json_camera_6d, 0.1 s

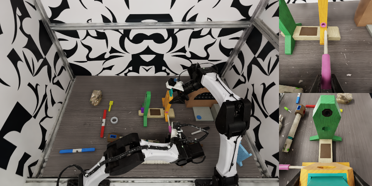R 171 22 881, -75 43 50, -4 -79 62, 68. L 170 222 855, -4 -31 95, 100 2 5, 15. Camera 882, 0 -63 -78
{"right": {"position": [0.171, 0.022, 0.881], "rotation": [-0.663, -0.441, -0.605, -0.041, -0.785, 0.618], "gripper": 0.068}, "left": {"position": [0.170, 0.222, 0.855], "rotation": [0.031, -0.949, -0.314, 0.999, 0.017, 0.049], "gripper": 0.015}}

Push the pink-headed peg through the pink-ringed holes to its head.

{"right": {"position": [0.171, 0.025, 0.881], "rotation": [-0.662, -0.445, -0.603, -0.043, -0.781, 0.623], "gripper": 0.054}, "left": {"position": [0.167, 0.226, 0.847], "rotation": [0.034, -0.945, -0.324, 0.998, 0.014, 0.064], "gripper": 0.000}}
